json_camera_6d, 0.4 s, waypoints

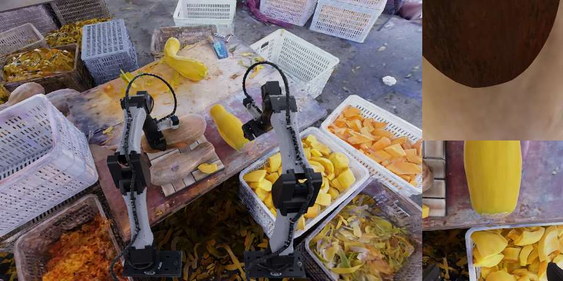R 174 -38 862, -14 27 95, 85 -45 25, 91. L -220 3 953, 20 52 83, 43 71 -55, 92. Camera 927, -3 -56 -83
{"right": {"position": [0.174, -0.038, 0.862], "rotation": [-0.500, -0.850, 0.164, 0.855, -0.454, 0.252], "gripper": 0.091}, "left": {"position": [-0.220, 0.003, 0.953], "rotation": [0.882, -0.465, 0.081, 0.427, 0.714, -0.555], "gripper": 0.092}}

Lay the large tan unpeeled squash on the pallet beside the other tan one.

{"right": {"position": [0.174, -0.038, 0.862], "rotation": [-0.500, -0.851, 0.163, 0.855, -0.454, 0.250], "gripper": 0.091}, "left": {"position": [-0.207, 0.009, 0.968], "rotation": [0.843, -0.535, -0.049, 0.402, 0.689, -0.604], "gripper": 0.055}}
